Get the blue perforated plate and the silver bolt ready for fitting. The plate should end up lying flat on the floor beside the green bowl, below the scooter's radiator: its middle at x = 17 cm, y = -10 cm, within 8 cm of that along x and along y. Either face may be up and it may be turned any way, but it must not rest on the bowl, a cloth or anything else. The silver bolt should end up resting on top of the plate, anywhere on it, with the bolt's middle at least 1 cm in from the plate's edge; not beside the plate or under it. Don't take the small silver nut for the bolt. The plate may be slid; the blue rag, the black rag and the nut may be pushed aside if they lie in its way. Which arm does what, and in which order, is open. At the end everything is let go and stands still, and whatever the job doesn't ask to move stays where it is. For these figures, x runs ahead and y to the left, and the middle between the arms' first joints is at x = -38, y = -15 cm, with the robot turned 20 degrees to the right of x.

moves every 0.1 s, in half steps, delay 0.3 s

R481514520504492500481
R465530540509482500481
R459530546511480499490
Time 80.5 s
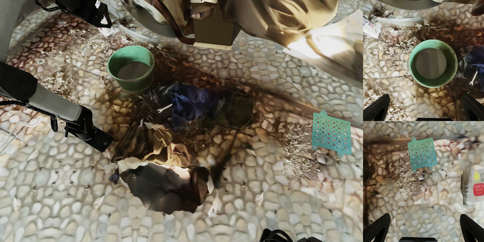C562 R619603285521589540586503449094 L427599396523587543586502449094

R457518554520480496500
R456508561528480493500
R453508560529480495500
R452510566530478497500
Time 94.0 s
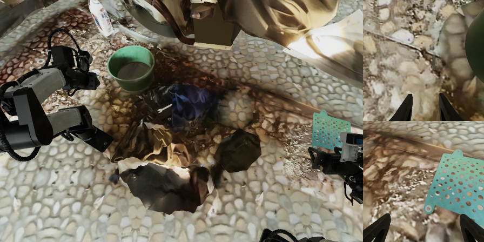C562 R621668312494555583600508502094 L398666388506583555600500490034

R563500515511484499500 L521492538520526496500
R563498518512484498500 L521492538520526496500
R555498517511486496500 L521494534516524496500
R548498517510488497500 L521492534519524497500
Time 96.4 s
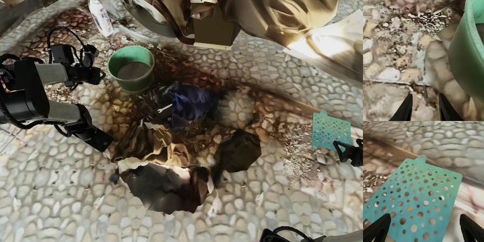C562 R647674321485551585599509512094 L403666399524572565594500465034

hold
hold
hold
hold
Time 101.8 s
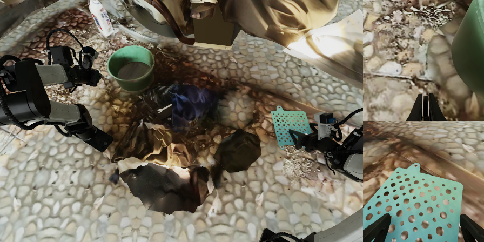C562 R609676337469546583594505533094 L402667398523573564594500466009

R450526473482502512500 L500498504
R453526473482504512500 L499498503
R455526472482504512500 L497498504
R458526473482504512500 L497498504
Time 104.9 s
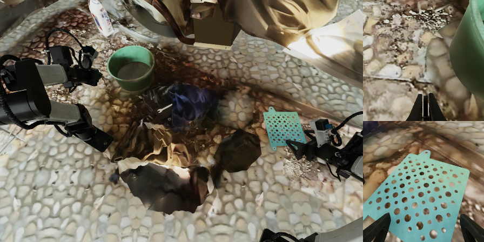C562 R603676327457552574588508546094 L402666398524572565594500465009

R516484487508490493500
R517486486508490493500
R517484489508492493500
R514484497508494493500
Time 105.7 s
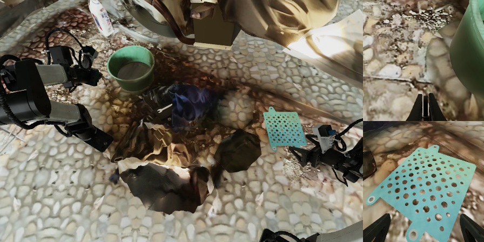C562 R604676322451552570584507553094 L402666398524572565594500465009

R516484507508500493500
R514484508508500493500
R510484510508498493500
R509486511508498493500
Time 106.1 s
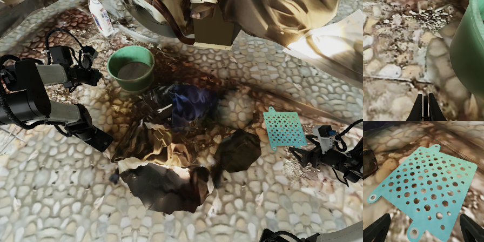C562 R604676321451552570584507554094 L402666398524572565594500465009

R506486510507498496500
R503490505
R502492503
R502494503
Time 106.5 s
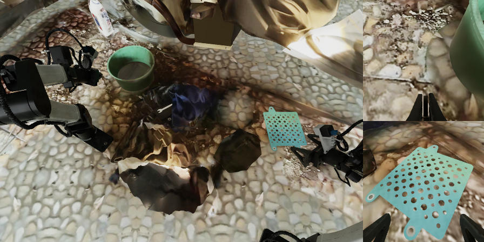C562 R605676322451552570584505554094 L402666398524572565594500465009

R499494503
R499494503
R498496501
hold
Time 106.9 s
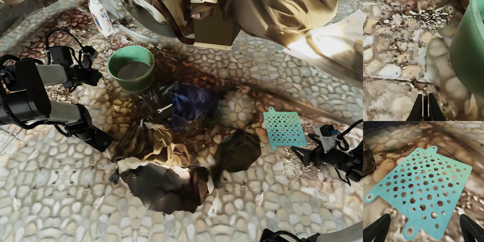C562 R605675322452552570584504554094 L402666398524572565594500465009

hold
hold
hold
R503506501
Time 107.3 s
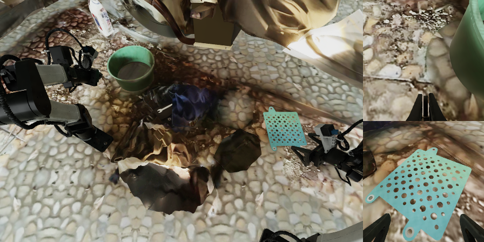C562 R605675322451551571584504555094 L402666398524572565594500465009

R504514500497502504500
R503520501
R503526501
R499534503
R497540504
R493548504496500505500
R489554504494500506500
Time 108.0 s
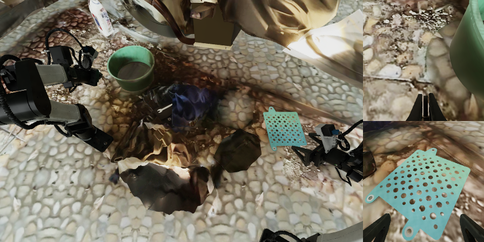C562 R606674322451551571584504555094 L402666398524572565594500465009

R483546510494500506500
R477540513494502506500
R471536518493500504500
R466538521493500504500
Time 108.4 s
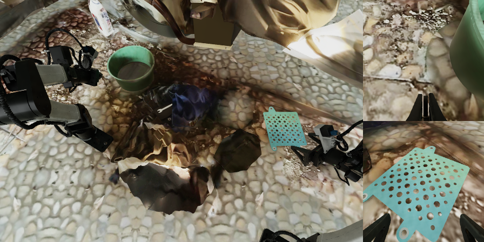C562 R607677323452550572584502555094 L402666398524572565594500465009

R466542521490500506500
R467544523490502506500
R469546522487502505500
R472542527488504502500
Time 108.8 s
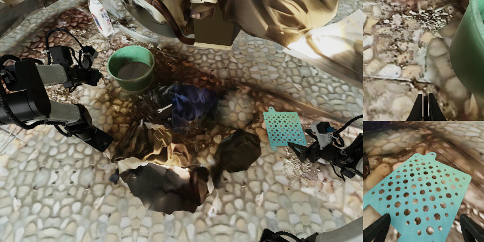C562 R604676327451548572583500556094 L402666398524572565594500465009

R474542528488504502500
R475542530488504502500
R476542531488504502500
R475542530488504502500
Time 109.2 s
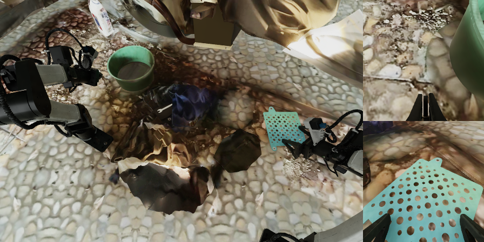C562 R599676331448548571581502558094 L402666398524572565594500465009

R473544529487504501500
R473544529487504501500
R473544529488506500500
R474544528489506501500
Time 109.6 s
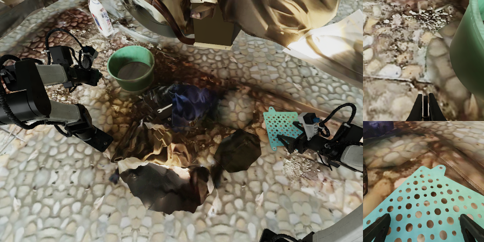C562 R595676335447548570580502560094 L402666398524572565594500465009

R474544528489506501500
R474544528488506502500
R472546527487506501500
R469546526487508501500
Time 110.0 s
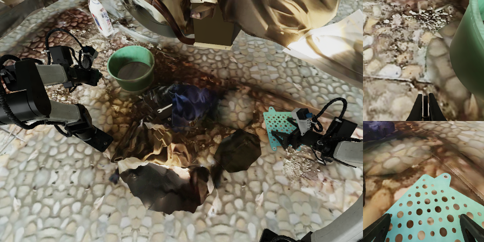C562 R590676340446548569579503561094 L402666398524572565594500465009

R469546526488508500500
R471546525488508500500
R471548525488510500500
R471548525488510500500
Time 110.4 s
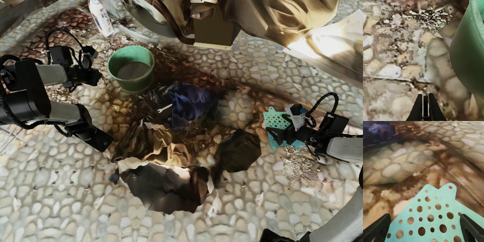C562 R585676344445548568579504562094 L402666398524572565594500465009

R471548525488510500500
R471548525488512500500
R470548524488512500500
R470548524488512500500
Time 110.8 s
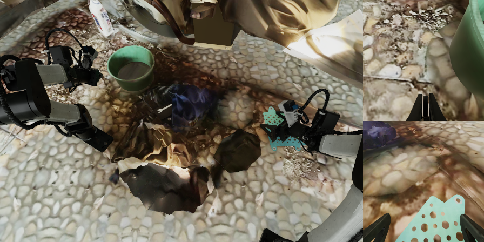C562 R580676347444548568579504562094 L402666398524572565594500465009

R470548524488512500500
R470548524488514500500
R482548517490514499500
R484548516490514499500
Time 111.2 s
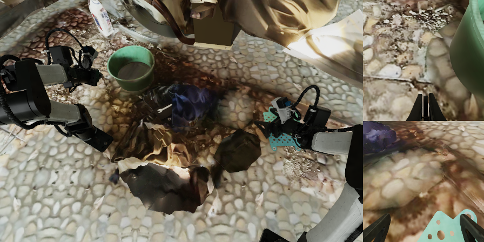C562 R575676350445548568579504561094 L402666398524572565594500465009

R486546517490514499500
R485546518490512499500
R487546514490512499500
R489546513492512498500
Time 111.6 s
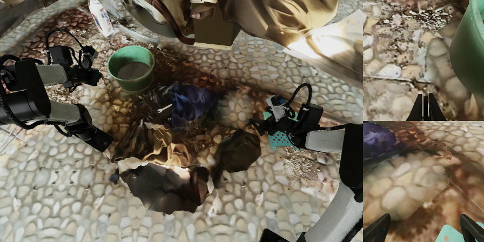C562 R571676353446549569580505559094 L402666398524572565594500465009

R491546512492512498500
R487546514492512498500
R484548513492512498500
R490548510492512498500
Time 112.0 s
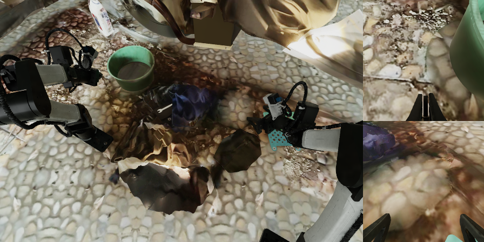C562 R569676354447549569581506558094 L402666398524572565594500465009

R496546509492512498500
R501548506492510498500
R503546505492510498500
R502548503492510498500
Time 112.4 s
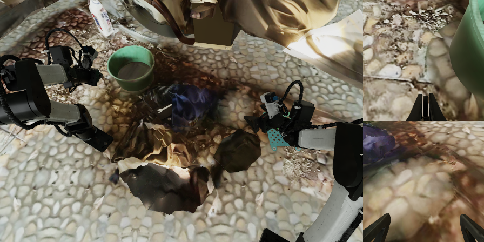C562 R567676356447549570581505558094 L402666398524572565594500465009

R502546503492510498500
R502546499490508499500
R501544493487508501500
R502544487485506502500
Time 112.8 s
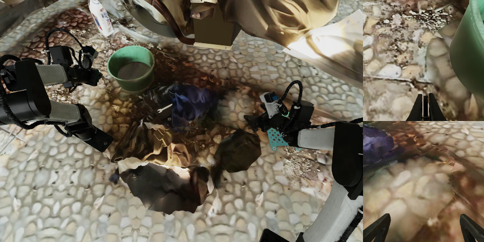C562 R567676357448548571582504557094 L402666398524572565594500465009

R501542486485506502500
R501542481483504503500
R501542481483504503500
R500542479483504503500
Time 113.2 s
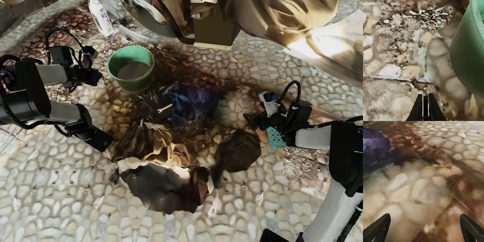C562 R567677359450546573583502556094 L402666398524572565594500465009

R500542479482504501500
R500540479482504501500
R500538479483504503500
R500538479483504503500
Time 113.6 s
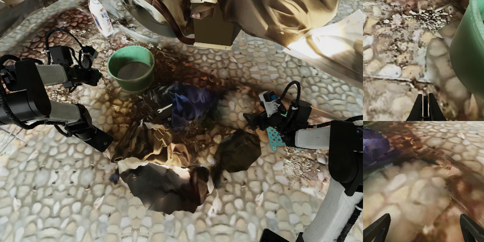C562 R567677359450546573583501556094 L402666398524572565594500465009

R500538479483504503500
R506512478484502500500
R512486477485498494500
R532476459487500493500
R551470440490502494500
R562466431494504494500
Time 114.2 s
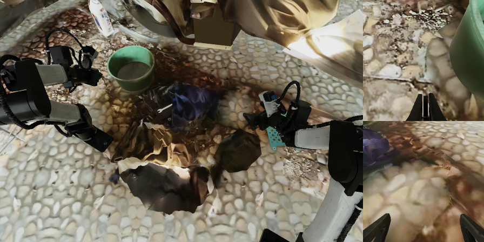C562 R567677359450546573583501556094 L402666398524572565594500465009

R568468425
R564468426504498495500
R558470427507494496500
R557472425507494496500
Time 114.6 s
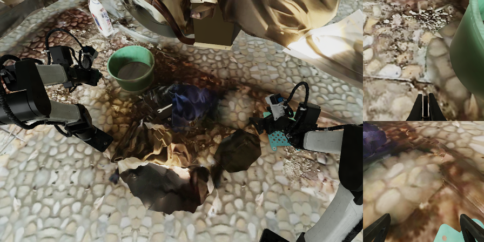C562 R574676352454553572585504552094 L402666398524572565594500465009

R556472423509494495500
R551474426509494495500
R550472424509492495500
R551472423509492495500
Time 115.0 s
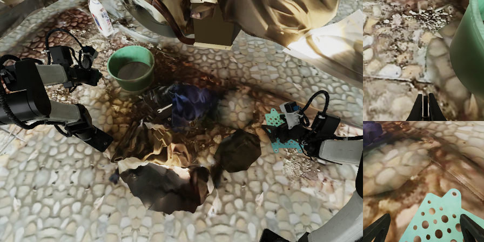C562 R584676343457554572587504549094 L402666398524572565594500465009

R548472425509492495500
R547474424510492497500
R542476424511490496500
R528476439510490497500
